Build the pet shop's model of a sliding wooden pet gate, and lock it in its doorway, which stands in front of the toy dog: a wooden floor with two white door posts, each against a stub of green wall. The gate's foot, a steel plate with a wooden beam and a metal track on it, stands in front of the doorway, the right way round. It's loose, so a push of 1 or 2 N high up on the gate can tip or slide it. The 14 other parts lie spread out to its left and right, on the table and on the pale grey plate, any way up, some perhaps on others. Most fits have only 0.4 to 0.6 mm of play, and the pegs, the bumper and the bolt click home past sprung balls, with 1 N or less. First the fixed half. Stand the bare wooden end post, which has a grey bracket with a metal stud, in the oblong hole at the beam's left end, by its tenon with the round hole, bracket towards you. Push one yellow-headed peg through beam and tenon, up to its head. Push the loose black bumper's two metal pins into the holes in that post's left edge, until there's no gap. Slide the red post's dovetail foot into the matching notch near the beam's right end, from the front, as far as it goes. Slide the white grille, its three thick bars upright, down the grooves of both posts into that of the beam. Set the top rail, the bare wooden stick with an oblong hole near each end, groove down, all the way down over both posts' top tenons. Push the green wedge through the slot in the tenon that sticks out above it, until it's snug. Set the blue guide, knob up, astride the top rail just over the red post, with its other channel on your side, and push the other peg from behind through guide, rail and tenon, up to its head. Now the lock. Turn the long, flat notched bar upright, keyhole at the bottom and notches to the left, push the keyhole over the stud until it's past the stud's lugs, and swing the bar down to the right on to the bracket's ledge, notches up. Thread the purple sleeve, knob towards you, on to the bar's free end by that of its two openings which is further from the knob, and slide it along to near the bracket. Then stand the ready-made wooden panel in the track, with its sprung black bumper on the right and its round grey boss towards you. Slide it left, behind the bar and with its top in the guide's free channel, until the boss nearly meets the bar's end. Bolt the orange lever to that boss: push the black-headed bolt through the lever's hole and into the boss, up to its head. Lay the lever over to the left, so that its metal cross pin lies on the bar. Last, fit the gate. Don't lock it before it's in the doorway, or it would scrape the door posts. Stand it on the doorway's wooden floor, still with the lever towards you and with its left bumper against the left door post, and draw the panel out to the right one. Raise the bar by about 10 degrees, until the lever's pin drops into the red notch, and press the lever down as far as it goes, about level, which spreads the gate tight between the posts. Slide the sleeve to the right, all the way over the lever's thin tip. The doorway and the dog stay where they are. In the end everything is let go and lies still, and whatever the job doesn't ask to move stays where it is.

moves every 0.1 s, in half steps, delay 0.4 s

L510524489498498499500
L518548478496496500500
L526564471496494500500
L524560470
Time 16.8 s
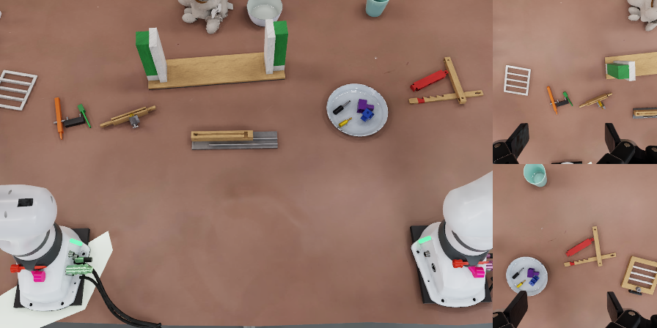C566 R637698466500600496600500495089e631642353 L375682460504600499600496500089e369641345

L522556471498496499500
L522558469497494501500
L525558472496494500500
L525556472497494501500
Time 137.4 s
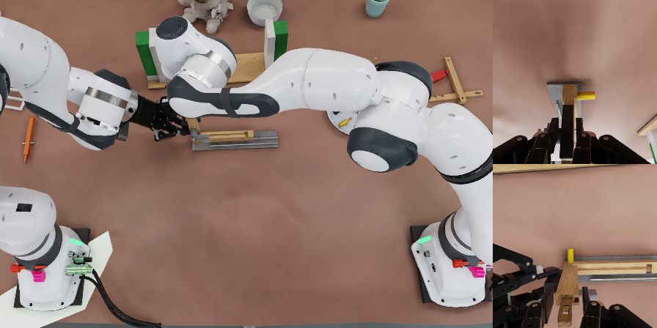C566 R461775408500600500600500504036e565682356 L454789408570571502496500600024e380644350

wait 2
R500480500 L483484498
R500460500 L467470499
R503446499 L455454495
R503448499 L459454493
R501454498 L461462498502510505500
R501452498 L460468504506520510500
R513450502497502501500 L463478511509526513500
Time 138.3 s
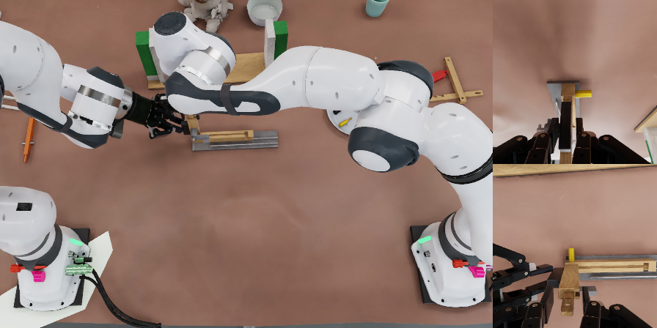C566 R460769409500600500600500504036e566681356 L449784408571571503496500600024e379642345

R524448505 L470486512512530513500
R547476513496508503500 L472490511512532515500
R562502511494510504500 L471488512512532515500
R571520515494512504500 L471486512512530515500
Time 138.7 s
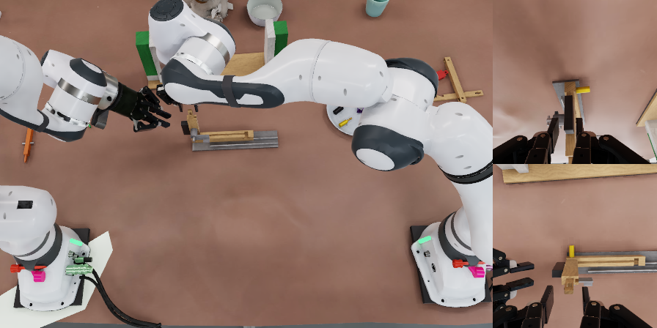C566 R461759409500600500600500504036e568677356 L441777409566575498509495599024e377640336

R568516516496512504500 L472486511511530514500
R565510513496512504500 L470488512512532515500
R568512512496510504500 L470488512512532515500
R568514516494510504500 L471488512512530515500
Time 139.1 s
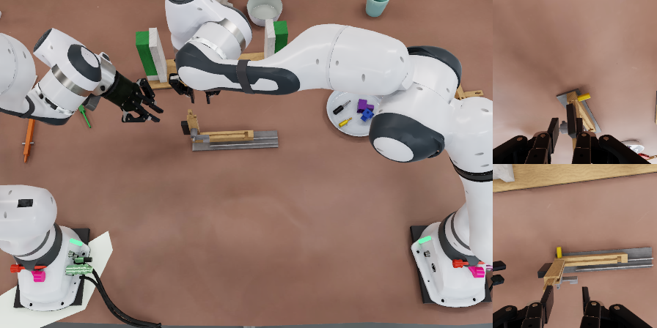C566 R472757412499600497600501497036e575668356 L435775412556582491533488594024e376639334

R566512515494512504500 L471486512512530515500
R567512514495512506500 L470486514512532515500
R567512514496510504500 L471486512512532515500
R569512515496510504500 L471488512512530515500
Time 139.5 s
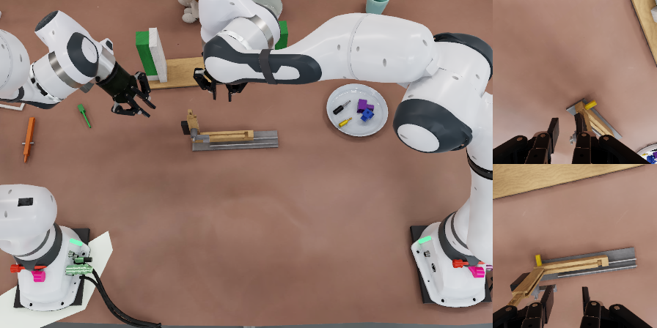C566 R486759416497600494599502489036e584660355 L429773414544589487555485582024e376639333

R564512515496512504500 L472488511512530515500
R565512513496512504500 L472488511512532515500
R568512512496512504500 L473486513512532515500
R566510515496512504500 L472486515514530516500
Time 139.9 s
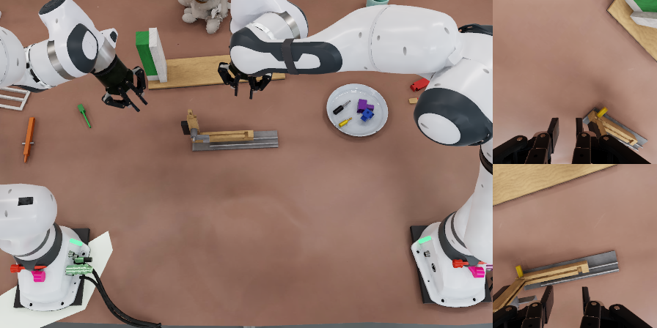C566 R500762420494599490598504481036e591654355 L423771417531594487574485565024e376639332

R568510516496510504500 L471486512514530516500
R566512515494510504500 L471488512514530516500
R564512515496512504500 L471490512513530513500
R566512515496512504500 L470490514513532513500
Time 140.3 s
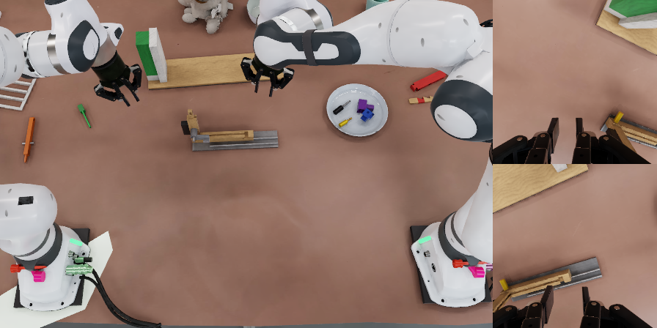C566 R514764424491599488596506471036e597651355 L417769420518598490589489544024e376639330

R567512514496510504500 L471488512515532514500
R566510515496510504500 L483492507509518509500
R565512517496512504500 L496496500
R565512513496512504500
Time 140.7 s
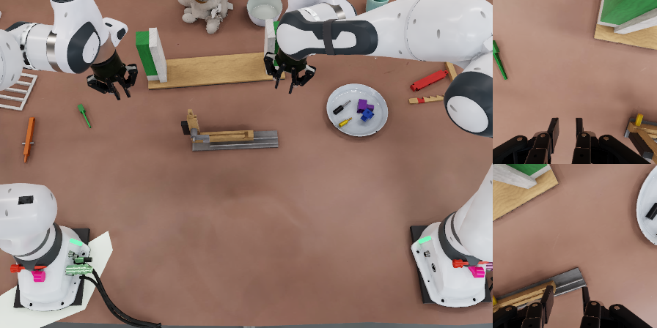C566 R528767428487598485593506463036e603648355 L411767423506600496598495521024e377639327

R565512513496512504500 L504498500
R564510515496512504500 L504500500
R566510515496510504500 L504500500
R566510515494510504500
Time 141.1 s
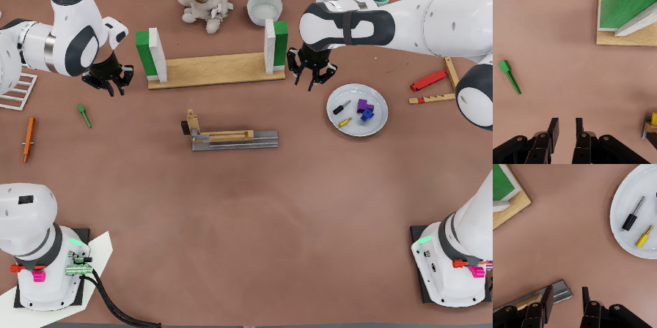C566 R541769432484597482589507456036e607647355 L408766424501600500599499513024e377639325

R564512515494512504500
R564512515496512504500
R564514515496510504500
R564512515496510504500
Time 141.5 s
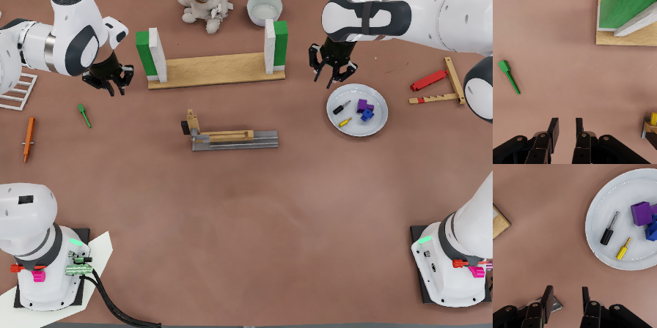C566 R555772436480596480585507448036e611646356 L409765424502600500599498513024e377639325

R563510516494512504500
R563512516495512502500
R565514517496510503500
R563512518496510504500
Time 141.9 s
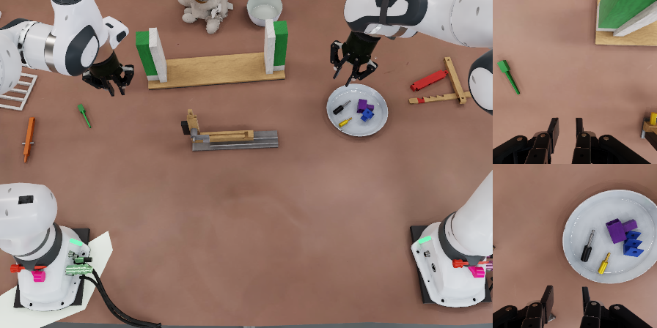C566 R569774439476595479580507441036e614646358 L409765424502600500599498513024e377639325

R563512516494512504500
R564512519494512504500
R563512518496512504500
R563512518496512504500
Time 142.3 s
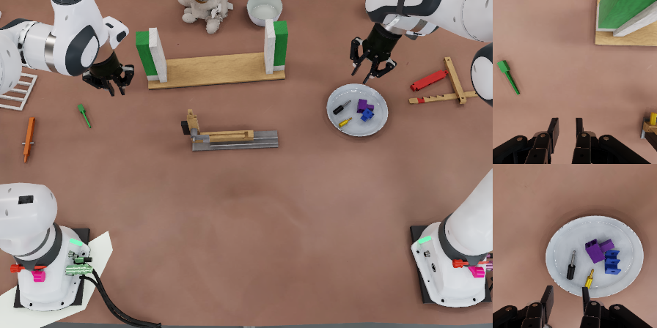C566 R583776443473594478575506434036e617647361 L409765424502600500599498513024e377639325

R565512517496510504500
R563512518494510504500
R564514519494512504500
R563514518496512504500
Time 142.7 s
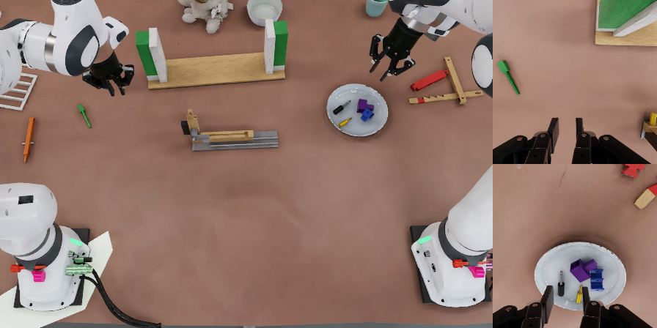C566 R597779447469592477569505427036e619649365 L409765424502600500599498513024e377639325

R563512518496510504500
R563510518496510504500
R563510521494512504500
R562512520494512504500
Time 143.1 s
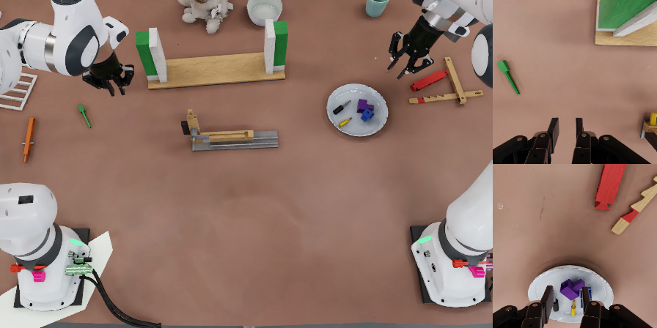C566 R611782451465591476562504422036e622652371 L409765424502600500599498513024e377639325

R564514519496510504500
R558512518496510503500
R549508514496510503500
R534506513496508503500
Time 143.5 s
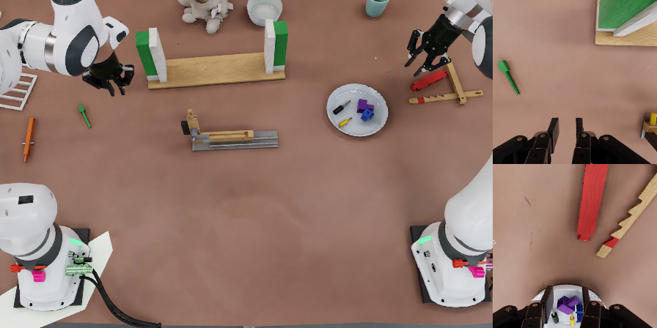C566 R624784455461589476556502417036e626656377 L409765424502600500599498513024e377639325

R518504509
R517504506
R515502505499504502500
R521502504
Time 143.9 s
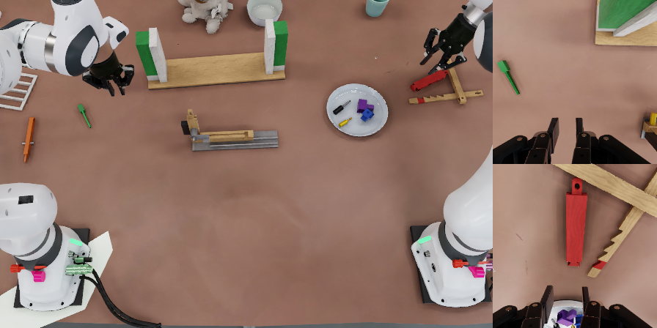C566 R634786458458588476551501414036e629660381 L409765424502600500599498513024e377639325

R519504503
R512504504499502502500
R509502505
R513504505497504501500
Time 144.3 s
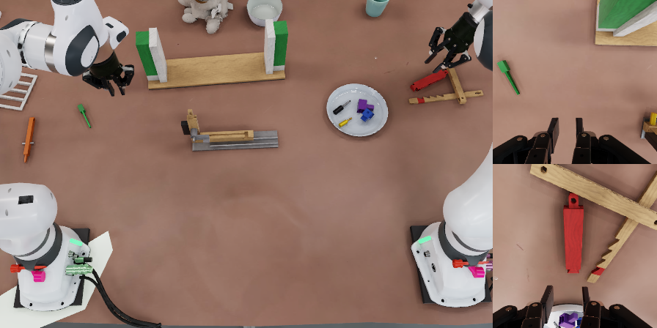C566 R639787459457587476548500412036e631662383 L409765424502600500599498513024e377639325

R515502505
R507502504
hold
hold
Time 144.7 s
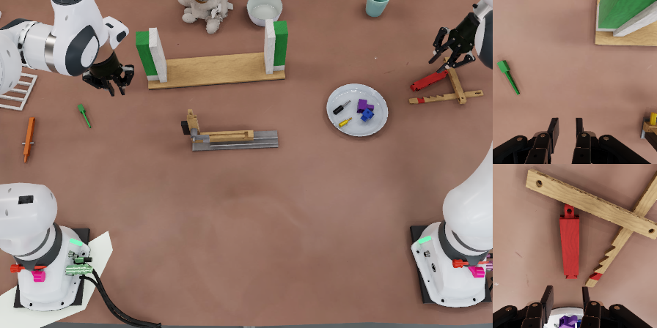C566 R642787460456587476547500412036e632663385 L409765424502600500599498513024e377639325

hold
hold
R490520493502502501505
R482542487502502501505
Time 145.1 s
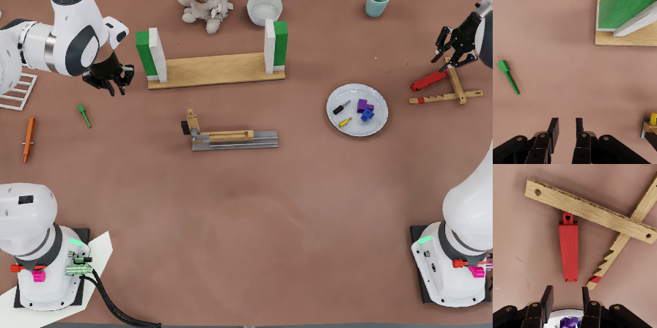C566 R643788461456586476546499411036e632665386 L409765424502600500599498513024e377639325

R475556483
R479548489
R487528495
R491522495
R489522495
R488524496
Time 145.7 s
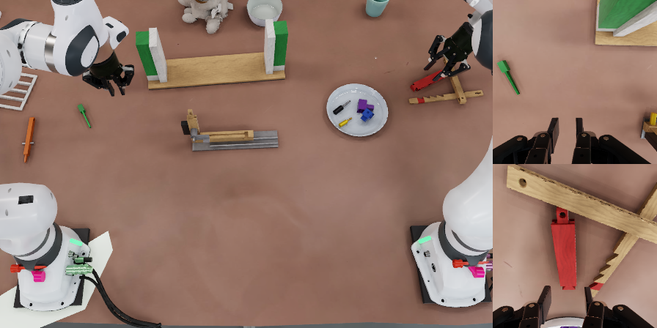C566 R638797458455586477546500411042e631666387 L409765424502600500599498513024e377639325

R492518498
R494512499
R495512497
R493516496
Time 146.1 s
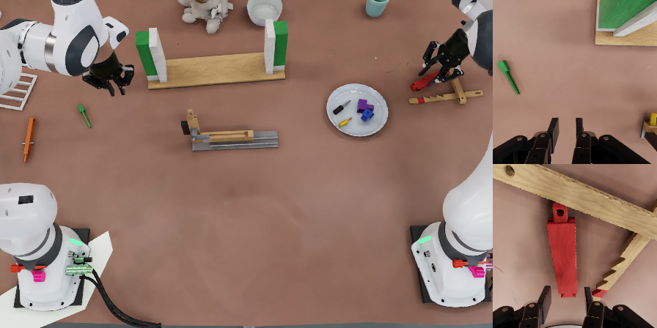C566 R636801456455586477546500411042e631667388 L409765424502600500599498513024e377639325

R494514499
R496510500
R497506501
R498504499
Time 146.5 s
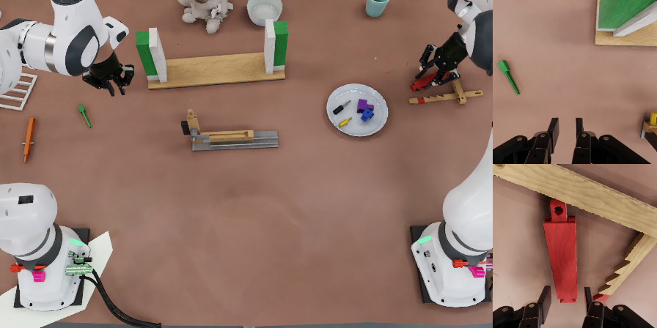C566 R635803456455586477546500411042e630668388 L409765424502600500599498513024e377639325

hold
hold
hold
R499502502503500499460
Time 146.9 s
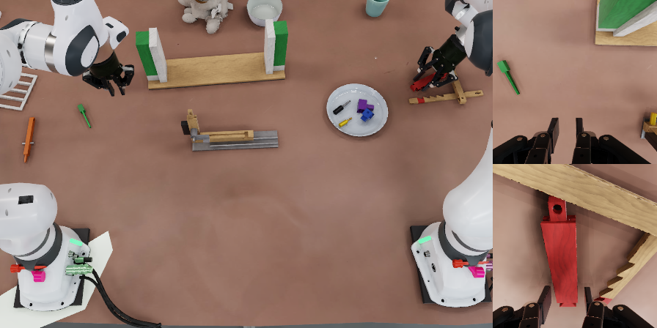C566 R634805455455586477546500411042e630668389 L409765424502600500599498513024e377639325

R500500500503500499460
R500500500500500500461
R500498500500500500470
R502500501500500500474
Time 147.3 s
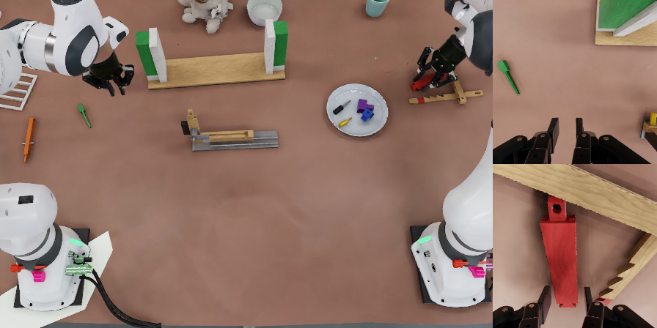C566 R634805456455587477546500411040e630668389 L409765424502600500599498513024e377639325

R503502499500500500474
R500500500500500500474
R500500500
hold
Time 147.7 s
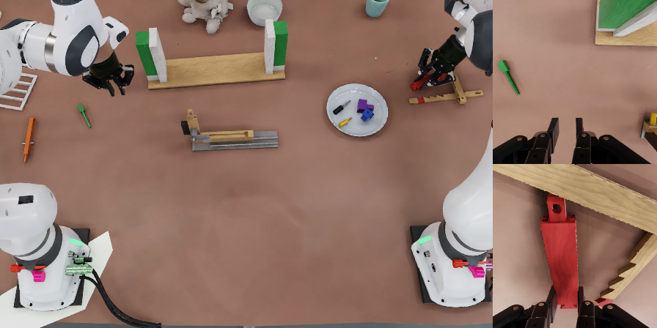C566 R634805456455587478546501411026e630668389 L409766424502600500599498513024e377639325

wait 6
R500486500 L528500498496510494476
R499472497 L558498496493520487476
R496446494 L575502498488524483478
R495432488501500498490 L568504498488526483489
R481438475506498496490 L565510499488526483500
R471450461509496496490 L566512498488524483500
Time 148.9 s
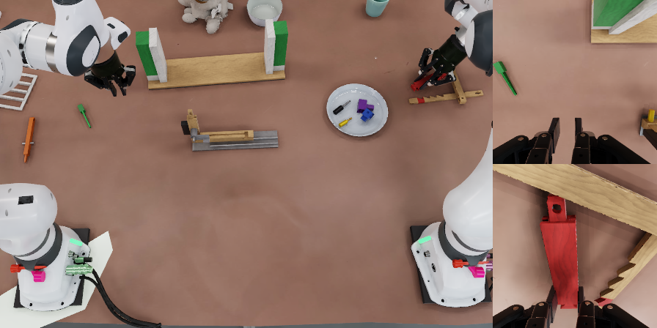C566 R634803456455587478546501411026e630666387 L414766423506600498600494506011e377639327

R465464449510494494490 L566516498488524483500
R468462452511494492490 L565518499488524483500
R469458455511494492490 L565520499490524484500
R468458452511494492490 L565518499489524486500
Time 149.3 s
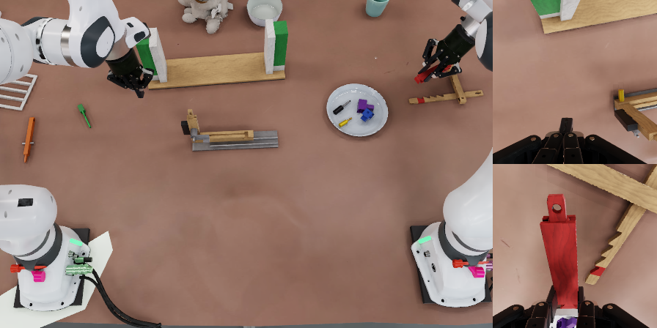C566 R631790452457588480547503412026e629657377 L428767422516598488598483488000e377640336

R466460452510494494490 L564520498489524486500
R466462452513494493490 L564520501490524484500
R463466454513494491490 L565522499490524484500
R460468455513492491490 L564524498490522484500
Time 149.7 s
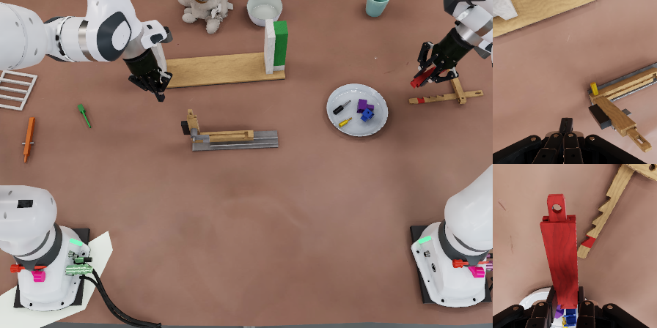C566 R624782443463592485552508415026e629647362 L442772421524595478592471473000e378643348

R455472455514490489490 L563524500489522486500
R455474457516492490490 L560524501489524486500
R451476455519492489490 L561524499489524486500
R451478455519490489490 L563526500489522486500
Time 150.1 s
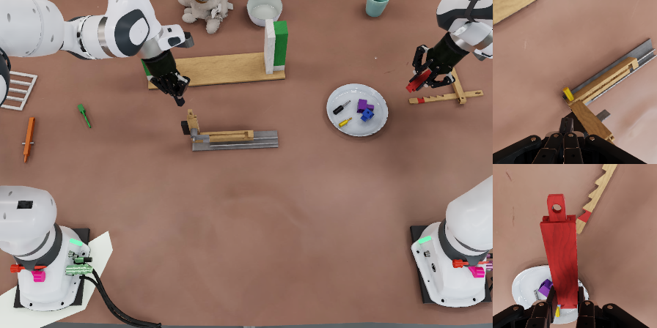C566 R616774434468594492558513419026e632640345 L455776420529590467582459460000e379649361

R451480460520488488490 L560528501489524486500
R447482462520488488490 L559528503491524487500
R445484463520490488490 L557528502491522487500
R446488461522490488490 L558528500491522487500
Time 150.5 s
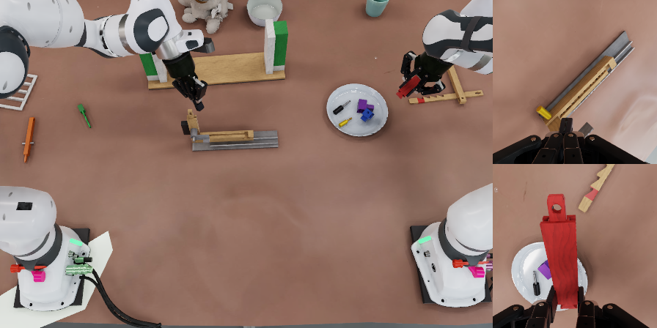C566 R606769426476597502565518426026e635638328 L468782419532584455570447451000e382658374

R444490465522488487490 L558532500489522486500
R443492467522488487490 L556534504489522486500
R439494469522488487490 L555536503491522487500
R440496472522488487490 L553536502493522487500
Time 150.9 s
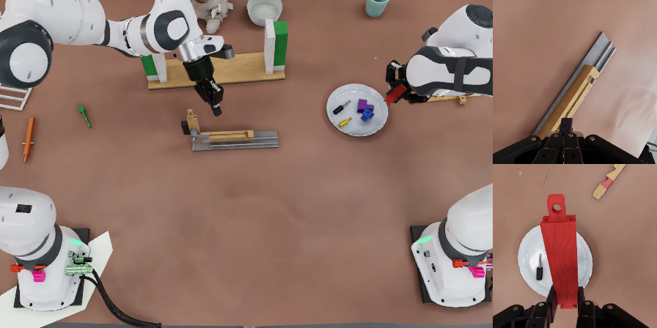C566 R595765418483597515573522435026e638639315 L480788418532577445555438444000e387671385

R439500474522488487490 L553538502493520487500
R439502478522488487490 L550542503493520487500
R440504481522488487490e448506474 L529524505495512493500
R439508483522488487490e439510474 L508504506
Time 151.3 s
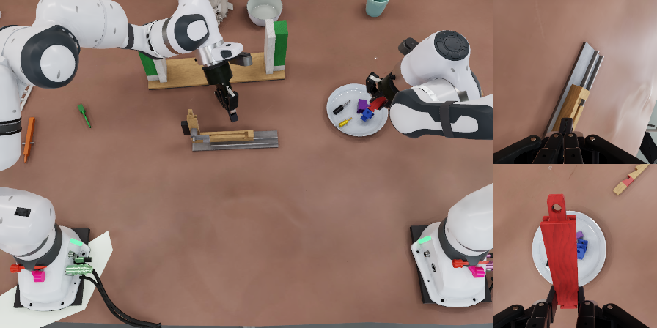C566 R582763412490595530581525447026e636640306 L491796418530570435539429441000e394687392

R437510486522490487490 L495490506
R437510488522490487490 L492496503
R436514490520490488490 L496504500
R435516492520490488490 L497502501
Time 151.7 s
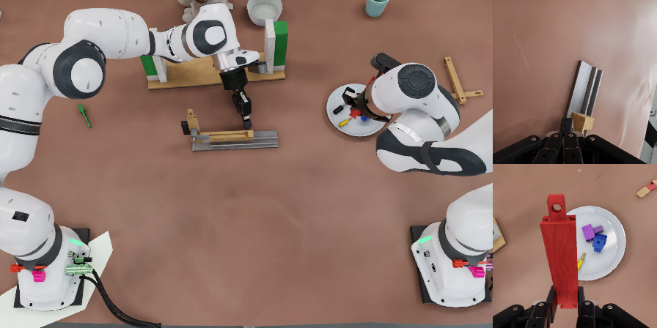C566 R569764408495590544589524460026e628642301 L499801417528566430530425441000e400700395

R437516493519490489490
R436516494521490490490
R436520494519490489490
R436522494519492489490
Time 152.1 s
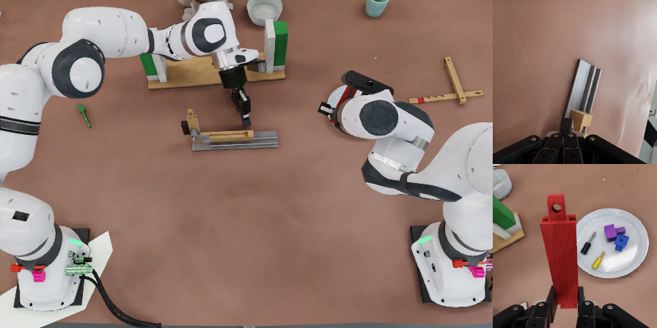C566 R555766405499583556594521472026e615645296 L498801418528566430530425441000e400699395

R435524496518492491490
R438524498518492491490
R437528500516492490490
R435528501515492492490
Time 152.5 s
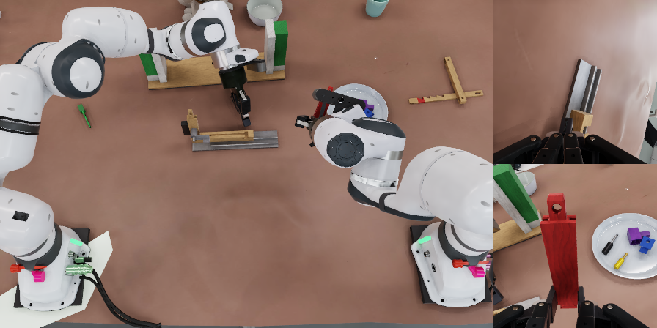C566 R544770403500575566597517481026e602651291 L498801418528566430530425441000e400699395

R436530502514492494490
R441534502513494493490
R443536502513494493490
R440536503512496495490
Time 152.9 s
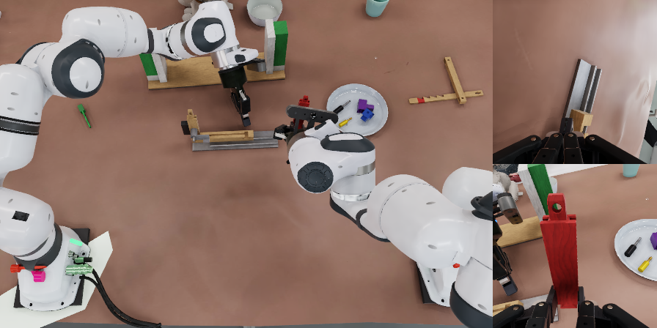C566 R529776402500566575599511490026e589664284 L498801418528566430530425441000e399699395

R441538506512496495490
R444540505510494494490
R445536506509496496490
R455530504508496497490
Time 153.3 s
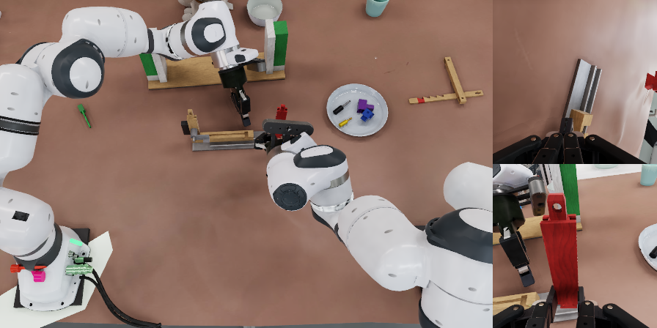C566 R517783402499559581600507496026e579676281 L498801418528566430530425441000e399699395

R463524502506498496490
R481512502
R485508504503500499490
R483508503
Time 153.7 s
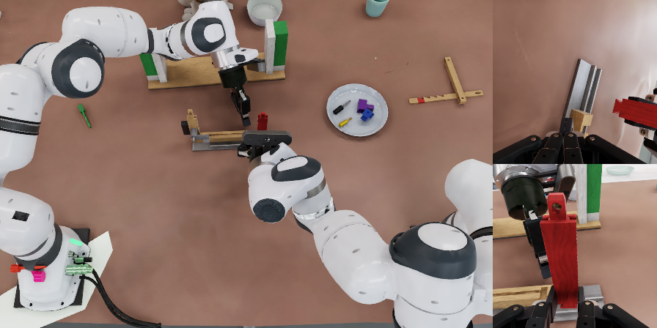C566 R506791403498554584600503501026e572686280 L498801418528566430530425441000e399699395

R479512501503498499490
R483510503503498499490
R487508503
R488508501503500499490
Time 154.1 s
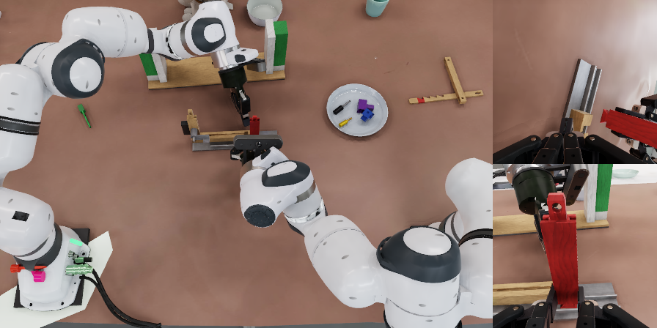C566 R503793403497552585600502502026e569691280 L498801418528566430530425441000e399699395

R487508500
R486508502503500499490
R492504503
hold
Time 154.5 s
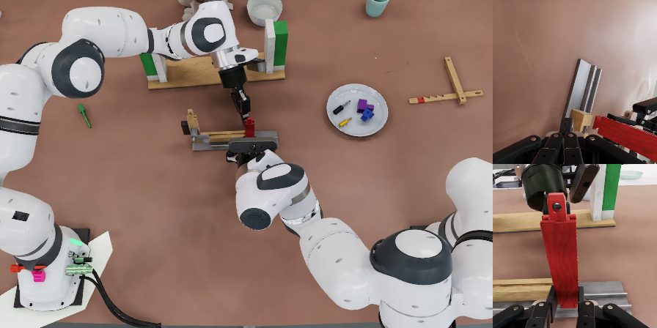C566 R500795403497551586600501503026e568694280 L498801418528566430530425441000e399699395

hold
hold
hold
hold
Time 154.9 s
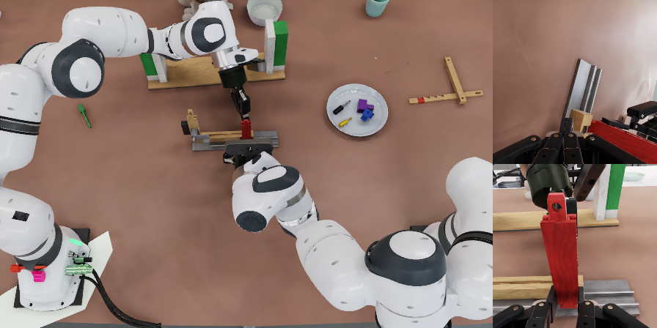C566 R498796403497550587600500503026e567696280 L498801418528566430530425441000e399699395

hold
L500506496
L500510491
L501508494
L501506494
L500504491501500498500
L501506489
L502504492
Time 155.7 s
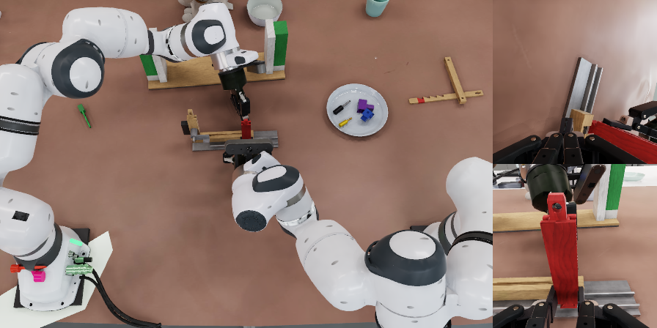C566 R498796403497550587600500503026e567696280 L498802416527566430530425441000e399699395

hold
hold
hold
hold
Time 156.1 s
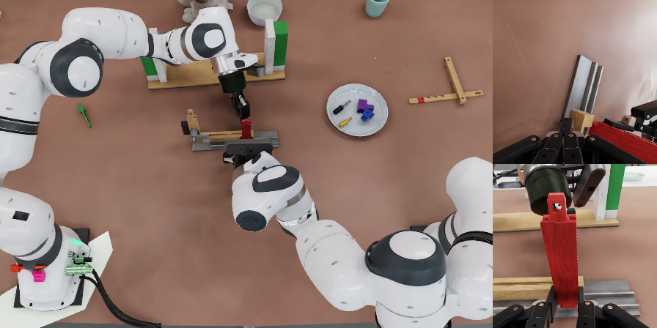C566 R498796403497550587600500503026e567696280 L497803415528566430529425440000e399698395

hold
hold
R500500504502498501490
R499502511
R496502512
R496502507
R495502502
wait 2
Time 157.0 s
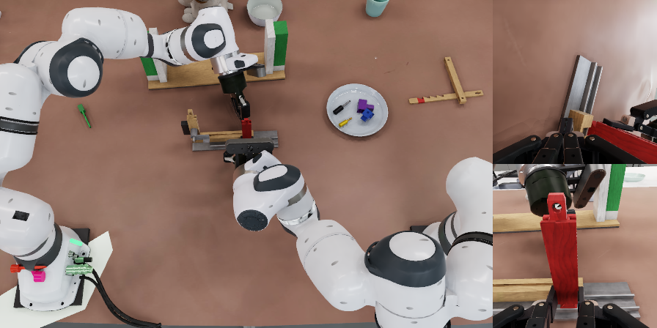C566 R499796405496550587600500504026e567697280 L498803415528566430529425441000e399698395

hold
R499504502
R499504502
hold
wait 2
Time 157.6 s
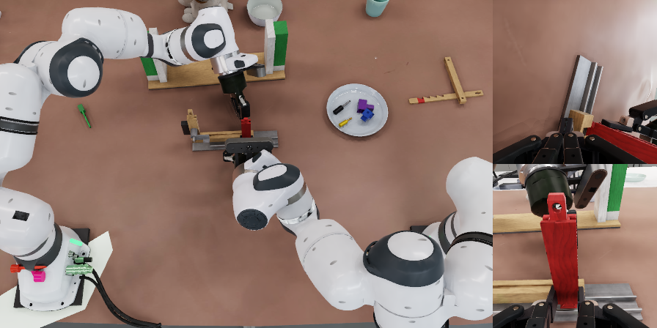C566 R498796405496549587600500504026e567697280 L498803415528566430529425441000e399698395

hold
R501500503
R502500505
R501500507
R499498506
R499498506
R498498508
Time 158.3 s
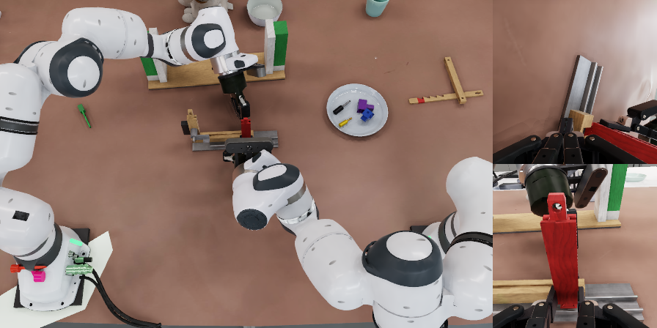C566 R498797405496549587600501504026e566698281 L498803415528566430529425441000e399698395

R499500506
hold
hold
hold
